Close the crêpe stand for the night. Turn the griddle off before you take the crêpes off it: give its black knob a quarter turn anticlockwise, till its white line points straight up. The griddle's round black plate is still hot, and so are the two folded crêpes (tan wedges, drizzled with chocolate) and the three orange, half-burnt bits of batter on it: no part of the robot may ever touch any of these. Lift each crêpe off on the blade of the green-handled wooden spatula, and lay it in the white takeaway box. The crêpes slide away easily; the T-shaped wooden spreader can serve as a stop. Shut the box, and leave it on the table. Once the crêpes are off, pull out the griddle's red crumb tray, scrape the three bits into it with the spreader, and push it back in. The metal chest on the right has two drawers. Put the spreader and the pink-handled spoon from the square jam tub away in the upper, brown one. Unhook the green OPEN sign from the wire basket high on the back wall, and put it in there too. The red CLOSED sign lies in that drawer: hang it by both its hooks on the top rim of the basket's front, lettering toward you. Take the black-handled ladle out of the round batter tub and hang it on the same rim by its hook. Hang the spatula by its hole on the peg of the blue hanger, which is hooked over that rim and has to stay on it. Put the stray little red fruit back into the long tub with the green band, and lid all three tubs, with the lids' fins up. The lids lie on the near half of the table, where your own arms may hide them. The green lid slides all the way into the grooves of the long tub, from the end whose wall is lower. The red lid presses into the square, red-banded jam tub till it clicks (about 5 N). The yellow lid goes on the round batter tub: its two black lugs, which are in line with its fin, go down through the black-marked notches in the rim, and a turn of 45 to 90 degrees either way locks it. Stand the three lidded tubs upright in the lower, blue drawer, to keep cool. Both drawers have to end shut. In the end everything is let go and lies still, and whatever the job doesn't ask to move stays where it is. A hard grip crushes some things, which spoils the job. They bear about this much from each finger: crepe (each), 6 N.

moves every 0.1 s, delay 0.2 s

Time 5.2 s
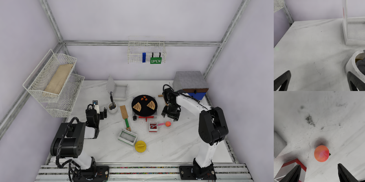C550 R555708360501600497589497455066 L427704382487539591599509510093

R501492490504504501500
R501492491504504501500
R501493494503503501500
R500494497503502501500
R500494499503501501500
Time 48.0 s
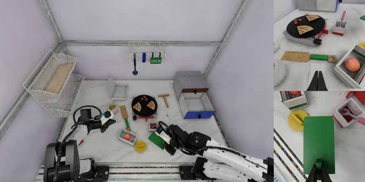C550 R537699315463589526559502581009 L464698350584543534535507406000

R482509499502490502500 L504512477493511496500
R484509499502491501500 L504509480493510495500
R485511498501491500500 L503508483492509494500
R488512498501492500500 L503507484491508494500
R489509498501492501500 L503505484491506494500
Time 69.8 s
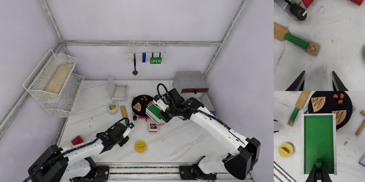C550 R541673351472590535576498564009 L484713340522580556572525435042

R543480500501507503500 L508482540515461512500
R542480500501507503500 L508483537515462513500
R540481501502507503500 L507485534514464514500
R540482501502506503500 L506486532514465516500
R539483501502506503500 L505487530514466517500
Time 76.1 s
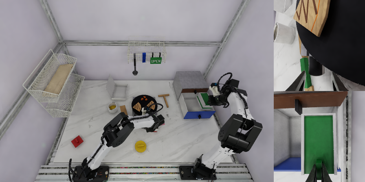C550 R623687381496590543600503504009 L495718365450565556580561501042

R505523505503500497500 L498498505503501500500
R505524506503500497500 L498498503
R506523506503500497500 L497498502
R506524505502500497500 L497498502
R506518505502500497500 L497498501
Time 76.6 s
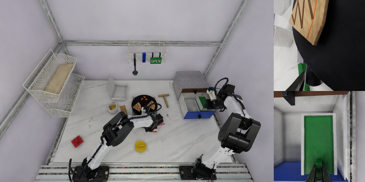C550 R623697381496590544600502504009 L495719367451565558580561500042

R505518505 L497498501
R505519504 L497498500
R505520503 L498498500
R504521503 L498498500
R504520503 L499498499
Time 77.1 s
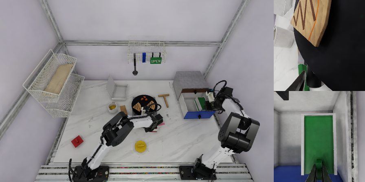C550 R623701381497589546600501504009 L495719367450563559580561502042

R504521504 L501498499
R504521506 L501498498
R503520508 L501498498
R503517506 L501498498
R502513505 L501498499
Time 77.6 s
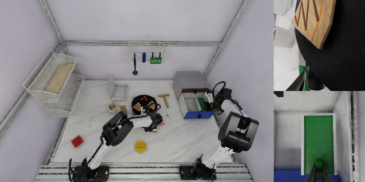C550 R624703382498588547600500504009 L494719367450564559579561502042

R503510504 L501498499
R503510505 L501498500
R503510504 L502498500
R503510504 L502498501
R503509503 L501498501
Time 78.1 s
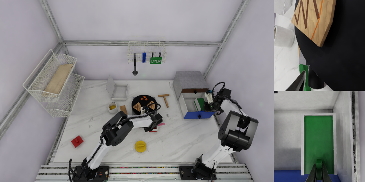C550 R624705383498588547600501504009 L494719367450564558579561501042

R502506502 L501499501
R501504500 L501499501
R500503499
R500503499
R500503499
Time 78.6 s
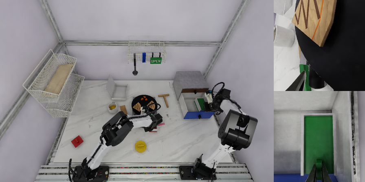C550 R625706384499588547600500504009 L494719367450564558579561501042

R500503499
R499503498
R499503498
R499503498
R499503498
R499503498
R499503498499500501524 L501499501501500500479
R499503498499500501524 L501499501501500500479
R498503497499499501515 L500499501501500500489
R496503496 L501500501501500500495
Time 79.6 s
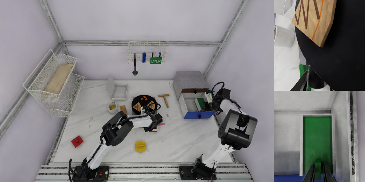C550 R626706384501588547600498503031 L494718367450564558579561501027

R496503496 L501500501501500500495
R496503496 L501500501501500500495
R497503496 L500500501501500500505
R497503496
R497502496
R497502496
R497492496 L501500501501500493500
R497481496 L501500501501500486500
R497467497 L502501500500500479500
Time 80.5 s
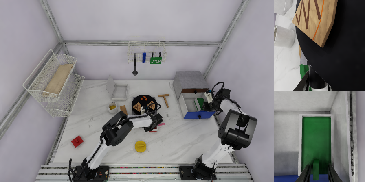C550 R625706384500588547600498504032 L494718367450564559580561501027

R500452500 L504501500499500475500
R501442506505501498500 L504501500499500474500
R501437511508501497500 L504501500499500473500
R491445520516501497500 L504501500499500477500
R483451529523501498500 L504500500499501481500
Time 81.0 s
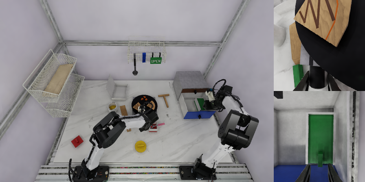C550 R624699382496591541600503505032 L495719367471575560594535501027

R485459527523501498500 L503500500499500488500
R488462531525502498500 L502501499498500490500
R493463533526503497500 L502500499498500491500
R492462534527503497500 L502501499498501490500
R493458533526503497500 L502500499498501491500
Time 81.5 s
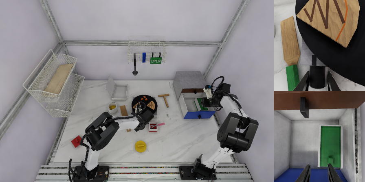C550 R617695387494586551600504506032 L495719367483578560598520501027

R496455532525503497500 L502500499498501492500
R499455530524503496500 L502500499498501493500
R499457526522503496500 L502500499498501493500
R499458524521502496500 L502500499498501493500
R499457524521502497500 L502501499498501493500
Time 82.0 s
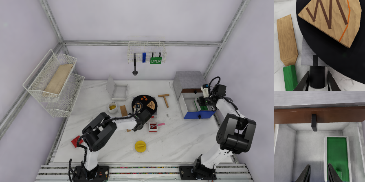C550 R612695392494579561600504506032 L495719367489579560599513501027

R499456523521502497500 L502500499498501493500
R500457521519502497500 L501500499498501494500
R501457518518502497500 L502500499498501491500
R503457517516502496500 L502501499498501488500
R503459515515502496500 L502501499498501486500
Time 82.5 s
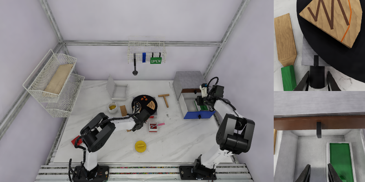C550 R611694395494575566600504506032 L495719367493580560600508501027

R503459514515502496500 L502500499498501485500
R504459514515502496500 L502500499498501485500
R504463513513502497500 L502501499498501485500
R505474510510502497500 L502501499498501485500
R504488507505501498500 L502501499498501485500
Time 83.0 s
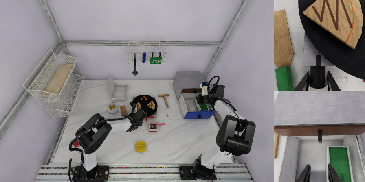C550 R611687397495569573600501505032 L496719367506580560600492501027

R503495505 L502501499498501485500
R502498503 L502500499498501485500
R502499502 L502501499498501484500
R502499502 L502501499498501484500
R502499501 L502501499498502484500
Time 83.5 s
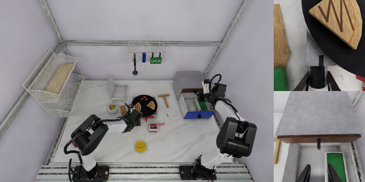C550 R611684399497565576600500504032 L496719367519578560597475501027

L502501499498502484500
L502501499498502486500
R500502500 L501501499498502489500
R500502500 L501501499499501490500
R500503500 L501501499499501491500
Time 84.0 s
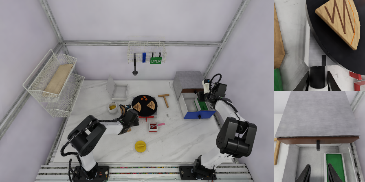C550 R612683399497565576600499504032 L497718367531574560592460501027

R500503500 L501501499499501491500
R500503499 L501501499499501491500
R500503499 L501501499499501491500
R500503499 L501501499499501491500
R500503499 L501501499499501491500
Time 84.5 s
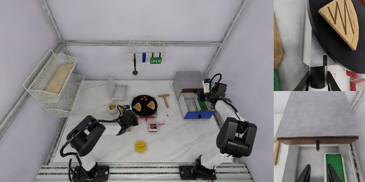C550 R612683399497565576600499504032 L497718367537571560588453501027

R500503499 L501501499499501490500
R500503499 L500501499499502490500
R500503499 L501501499499502490500
R500503500 L501501499499501490500
R500503500 L501501499499501491500
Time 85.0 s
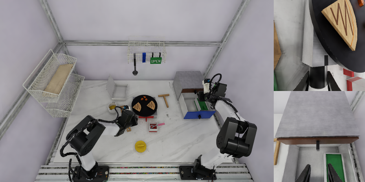C550 R612683399497565576600499504032 L497718367543567560584445501027

R500502500 L501501499499501490500
L501501499499501490500
L501501499499501490500
L501501499499501490500
L501501499499501490500
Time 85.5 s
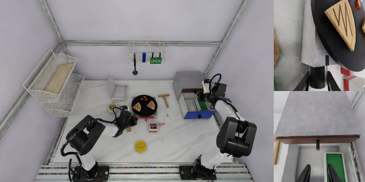C550 R612684399497565576600500504032 L497718367549564560579439501027

L501501499499501489500
L501501499499501489500
L501501499499501489500
L501501499499501490500
L501501499499501490500
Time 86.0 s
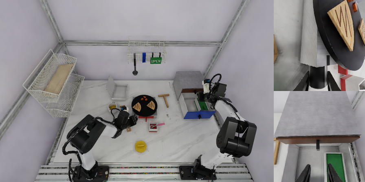C550 R612684399497565576600500504032 L497718367554559560574432501027

L501501499499501485500
L502500499499502479500
L502500499499502482500
L501501500499502488500
L501501500499501493500
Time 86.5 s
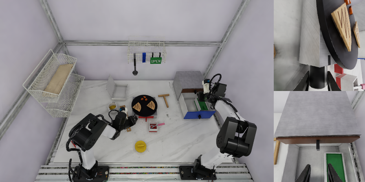C550 R612684399497565576600500504032 L497717367562550560563422501027

L501502500499501495500
L501502500499501495500
L501502500499501496500
L501502500499501496500
hold
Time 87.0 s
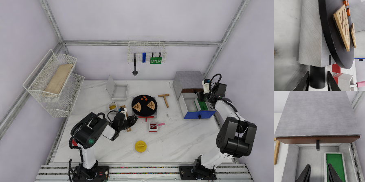C550 R612684399497565576600500504032 L497717367564548560560420501027

hold
hold
hold
hold
hold
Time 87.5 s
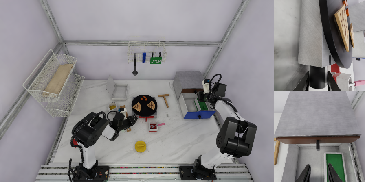C550 R612684399497565576600500504032 L498717367566547559558418500027

R498505507 L500502500499500501514
R497511515 L500502500499500501511
R496518523 L500503499500501502506
R496521529502500500500 L498507499500501504500
R498517528 L492501492500501511500
R500512527504502500500 L486494486500501516500
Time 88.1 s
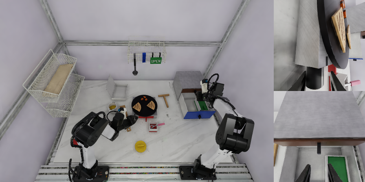C550 R610690404495567574600501506032 L498716367567545559554416502037

R501502520504502499500 L476488479498499521500
R502496513504502499500 L471482474497499521500
R502494507504502499500 L466486473495497519500
R501495505503502499500 L461495471491496517500
R501496504 L457503470488495515500
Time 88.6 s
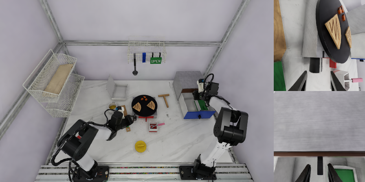C550 R610694410495566575600500506032 L490708363556554562568426503037

R501497503 L456504470488494514500
R500498503 L457503469488494513500
R500498502 L459502469489494512500
L458503469488494512500
L459502469488494511500
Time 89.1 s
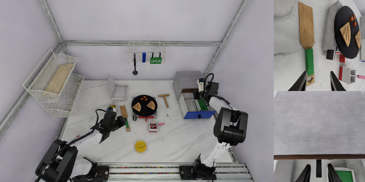C550 R610693411497565576600500504032 L473705356540568561576438519037

L459501470489495511500
L460498472490495511500
L461495474490495511500
L462494475491495511500
L462494474491495510500
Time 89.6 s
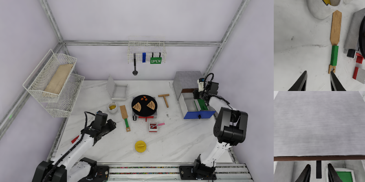C550 R611693411497565576600500504032 L456706348524580556579451537037

L462495473491496510500
L462496473491496510500
L463496474491496510500
L463496474491496510500
L463496475491497510500
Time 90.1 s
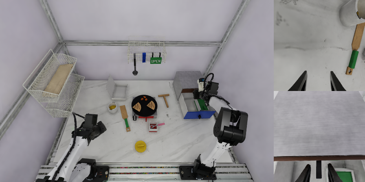C550 R611693411497565576600500504032 L439705340508587549577464552037

L463496475491497510500
L464495476491497510500
L465495476491498510500
L466494477492498510500
L477495483494501508500
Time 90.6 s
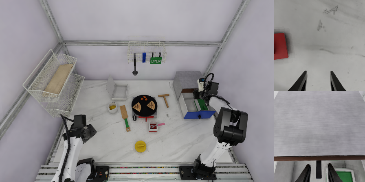C550 R611693411497565576600500504032 L422706332492592538573479565037

L481496485494501507500
L483495487494501506500
L481494488495500506500
L484494490496500505500
L488495492496501505500
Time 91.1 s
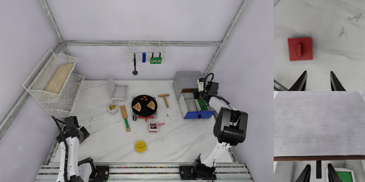C550 R611693411497565576600500504032 L412705327483593531570489571037

L491494493497502504500
L492494494497502504500
L492494494498501503500
L493494495498501503500
L493494495498501503500
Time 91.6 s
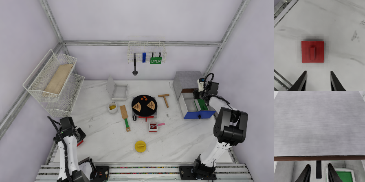C550 R611693411497565576600500504032 L407706324479594526569495573037

L494493496498501503500
L496494497499502502500
L499493499
L500494500
L502494500
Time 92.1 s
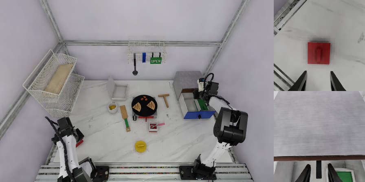C550 R611693411497565576600500504032 L404706323477594524568498574037

L502494500
L502493501
L502494500
L501496500
L501498499
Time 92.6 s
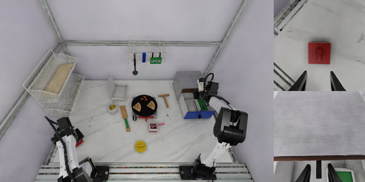C550 R611693411497565576600500504032 L404705323477594525568498573037

hold
hold
hold
hold
R500501499500499500474 L498508503
